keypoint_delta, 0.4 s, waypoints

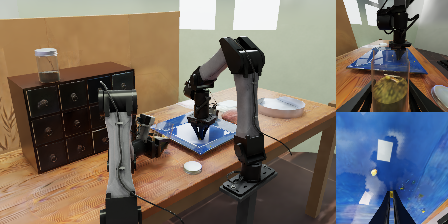R 136 535 1074, 3 100 -1, 79 -2 -62, 8. L -25 490 968, 71 2 71, 71 -2 -71, 63. Camera 559, 0 37 93, 100 0 0

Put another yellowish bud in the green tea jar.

R475383500452490450439490449 L500500500471501529529499471
